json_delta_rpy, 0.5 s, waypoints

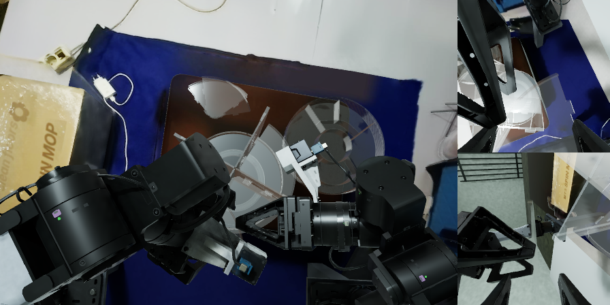R 155 -68 345, -5 96 -29, -6 -29 -95, 51. L 141 -19 345, -16 -45 -88, -90 43 -5, 80. Camera 174 -38 835, 16 1 -99, 5 -100 0

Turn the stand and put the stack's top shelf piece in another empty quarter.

{"right": {"position": {"x": -0.8, "y": 1.9, "z": 7.4}, "rotation": {"roll": 0.5, "pitch": -0.7, "yaw": 0.8}, "grip": 0.53}, "left": {"position": {"x": 3.0, "y": -20.2, "z": 11.7}, "rotation": {"roll": -2.3, "pitch": -1.7, "yaw": 0.6}, "grip": 0.79}}
